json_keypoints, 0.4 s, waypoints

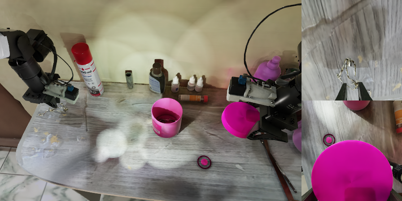R 271 -321 146, 5 36 -93, 98 -20 -3, 88. L 365 242 41, -3 -7 -100, -98 18 2, 17. Camera 3 -113 595, 57 7 -82, 7 -100 -4
{"right": {"points": [265.5, -364.1, 257.6, 218.2, -310.3, 147.4, 323.7, -331.9, 144.1]}, "left": {"points": [368.6, 251.0, 160.9, 346.9, 245.3, 41.6, 383.0, 238.8, 41.0]}}

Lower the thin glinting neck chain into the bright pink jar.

{"right": {"points": [265.3, -364.0, 257.7, 237.7, -314.2, 146.8, 303.8, -327.7, 144.8]}, "left": {"points": [360.6, 250.4, 130.4, 340.3, 245.7, 10.9, 375.8, 240.2, 10.5]}}
